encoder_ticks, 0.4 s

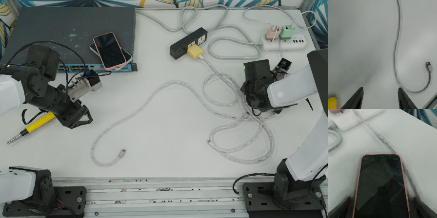R joints 11 97 28 16 37 39, 335 -345 13, 57 -50 -65, -66 -75 0, 92. L joints -9 67 40 -47 17 37, 219 222 88, 20 -32 -92, -75 -66 6, 50. Camera -141 2 714, 51 -1 -86, -2 -100 -1
2171,3155,2370,2235,2469,2492,92,1944,2815,2505,1518,2238,2470,50

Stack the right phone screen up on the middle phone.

2169,3154,2370,2222,2460,2489,63,2143,2843,2550,1466,2283,2710,50
